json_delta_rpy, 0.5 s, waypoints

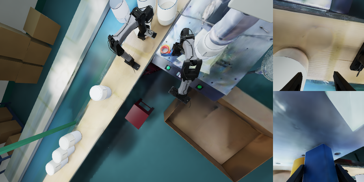R 298 -9 38, -21 35 -91, -89 -45 4, 53. L 250 260 169, -1 0 -100, -98 -18 1, 57. Camera -46 -136 969, -18 21 -96, 55 -78 -28

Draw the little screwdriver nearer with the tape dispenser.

{"right": {"position": {"x": -13.5, "y": -33.9, "z": 73.6}, "rotation": {"roll": -14.3, "pitch": -4.9, "yaw": 1.5}, "grip": 0.35}, "left": {"position": {"x": 0.1, "y": 0.0, "z": 0.1}}}
